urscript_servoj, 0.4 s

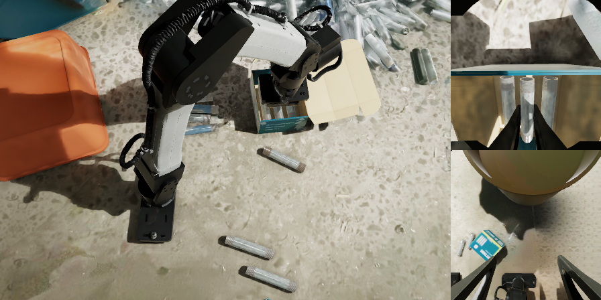R joints -12 78 97 -84 -6 -12, 277 -273 307, 44 0 -90, 1 -100 0, 94. L joints 37 107 65 -42 -11 -60, 255 465 24, -4 22 -98, 99 13 -1, 19. Camera 145 1 750, -1 42 -91, 100 3 0
servoj([-0.2139, 1.3595, 1.6973, -1.4635, -0.0975, -0.2055]) # right
rq_move(0) # right
servoj([0.6521, 1.8733, 1.1362, -0.7318, -0.1960, -1.0441]) # left
rq_move(203) # left

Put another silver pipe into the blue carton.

servoj([0.6521, 1.8740, 1.1334, -0.7318, -0.1998, -1.0454]) # left
rq_move(225) # left
